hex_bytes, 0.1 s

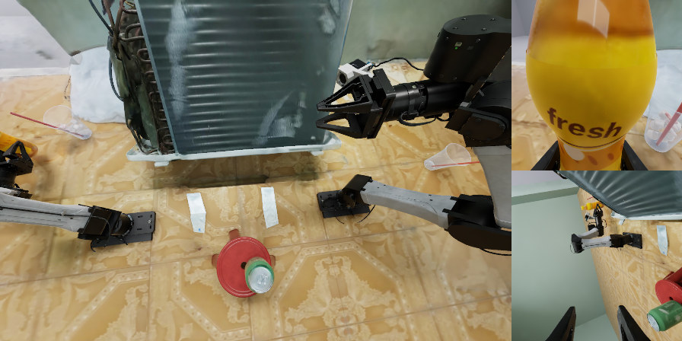R 143 280 205, -95 30 -4, 30 94 -17, 41. L -719 582 259, -27 13 96, 96 -1 27, 52. Camera 696, 7 94 33, 100 -7 0

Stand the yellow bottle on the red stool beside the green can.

8008008008008008008D883C8407E67E181A7F5E1B
